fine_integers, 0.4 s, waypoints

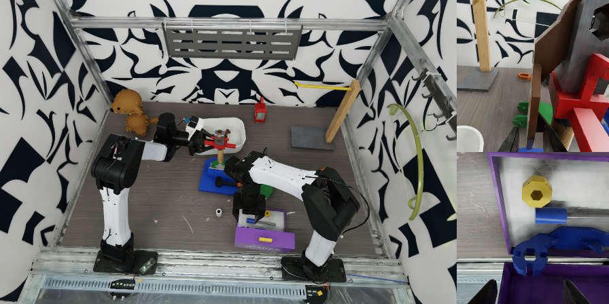R 137 -89 85, -34 3 -94, -4 -100 -2, 55. L 383 27 177, -11 -99 -1, -99 11 4, 24. Camera -169 -36 925, 56 2 -82, 4 -100 0
13704,-8867,8451,-30685,628,5412,5541,38307,2720,17655,11589,-12401,10890,2361

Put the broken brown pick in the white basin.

13557,-8828,8521,-30720,1332,5490,5648,38361,2788,18059,11417,-12524,11015,2290
